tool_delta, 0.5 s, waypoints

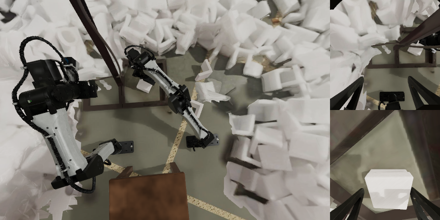R -84 832 345, -2 100 7, 91 5 -42, 93. L -318 580 199, -4 89 45, 100 2 6, 94. Camera 876, 4 98 18, 100 -4 0

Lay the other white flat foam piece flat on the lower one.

R445596421509515450501 L500500500
